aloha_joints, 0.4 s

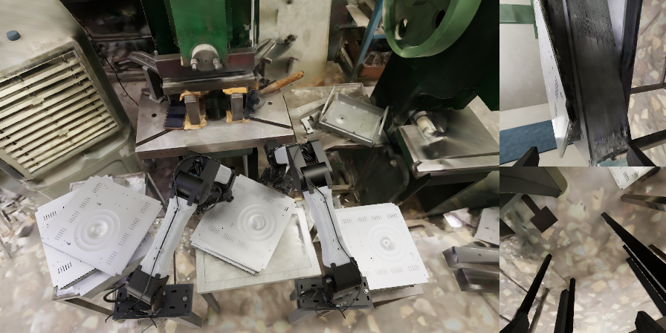R joints 14 155 101 -36 1 45, 438 -144 -164, 0 -1 -100, -51 -86 1, 84. L joints -26 159 96 -83 -54 -62, 319 246 -57, -7 94 -33, 4 -32 -94, 68. Camera -123 0 880, 54 -3 -84, -4 -100 1
[-0.454, 2.771, 1.673, -1.453, -0.944, -1.088, 0.72, 0.250, 2.714, 1.770, -0.629, 0.016, 0.780, 0.89]

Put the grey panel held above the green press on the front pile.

[-0.454, 2.771, 1.673, -1.453, -0.944, -1.088, 0.72, 0.334, 2.667, 1.739, -0.628, 0.003, 0.800, 0.89]
